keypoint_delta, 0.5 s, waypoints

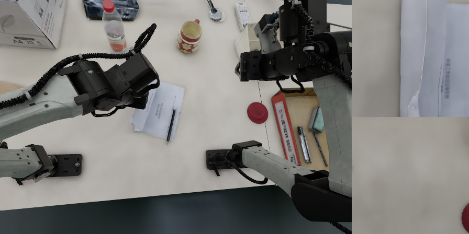R 270 455 250, -3 94 35, 100 0 9, 68. L -38 559 200, 22 92 32, 97 -16 -21, 9. Camera 700, 14 96 23, 99 -14 0

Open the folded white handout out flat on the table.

R380587449557507494481506461 L390525530530490487549494485
